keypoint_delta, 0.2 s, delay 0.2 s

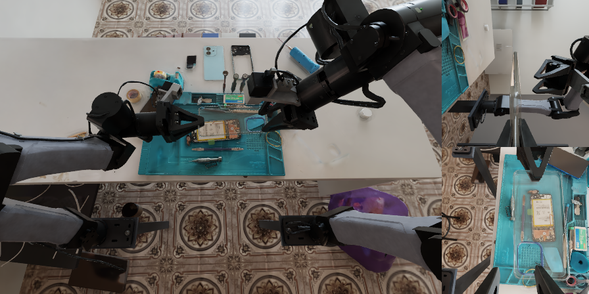R 101 373 198, -57 82 -5, -8 1 100, 37. L -48 430 222, 100 0 7, 0 -100 1, 8. Camera 607, 1 94 34, 100 -1 0

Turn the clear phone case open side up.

R497518501496502516500498505 L500500500500509500500493500
